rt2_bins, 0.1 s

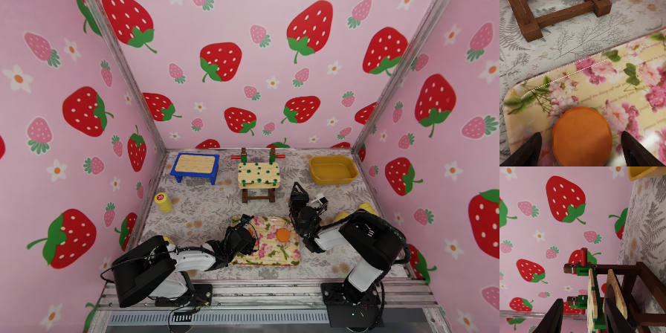R 366 -134 170, 100 0 2, 2 -1 -100, 42. L 217 85 34, 64 -32 -69, -44 -90 1, 80. Camera -116 63 893, 64 0 -77, -1 -100 0

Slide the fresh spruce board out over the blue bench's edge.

0 127 139 126 128 128 128 142 132 131 135 129 128 129 68
